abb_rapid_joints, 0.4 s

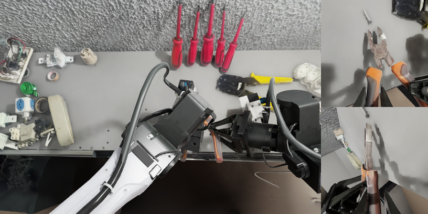R joints 18 110 56 -1 -48 65, 349 -61 68, 13 84 -53, -43 -43 -79, 23. L joints -40 115 82 -33 4 -34, 351 2 63, 27 -30 -91, -15 -95 27, 19. Camera 271 37 629, 22 6 -97, 7 -100 -5
T_ROB_R: MoveAbsJ [18.1,109.5,55.5,-0.8,-48.3,64.6], vmax, fine, tool0;
T_ROB_R: g_MoveTo 22.8;
T_ROB_L: MoveAbsJ [-40.3,115.2,81.6,-33.2,3.7,-34.3], vmax, fine, tool0;
T_ROB_L: g_MoveTo 19.5;

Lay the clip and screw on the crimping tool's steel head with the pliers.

T_ROB_R: MoveAbsJ [17.9,109.6,56.5,-1.0,-49.3,62.3], vmax, fine, tool0;
T_ROB_R: g_MoveTo 0.0;
T_ROB_L: MoveAbsJ [-40.2,114.0,81.7,-33.2,2.2,-32.7], vmax, fine, tool0;
T_ROB_L: g_MoveTo 0.1;
